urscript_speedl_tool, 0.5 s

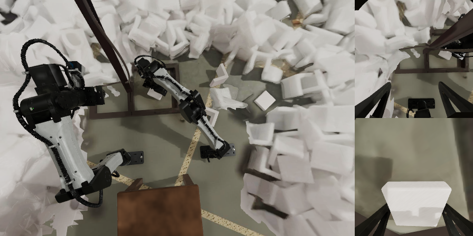R -86 862 325, -2 100 0, 91 2 -42, 93. L -318 580 199, -4 89 45, 100 2 6, 94. Camera 876, 4 98 18, 100 -4 0

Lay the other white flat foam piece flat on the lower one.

speedl(in_tool([0.009, 0.024, -0.151, 0.13, 0.05, 0.00]), a=5) # right
rq_move(0) # right
speedl(in_tool([0.000, 0.000, 0.000, 0.00, 0.00, 0.00]), a=5) # left
rq_move(0) # left
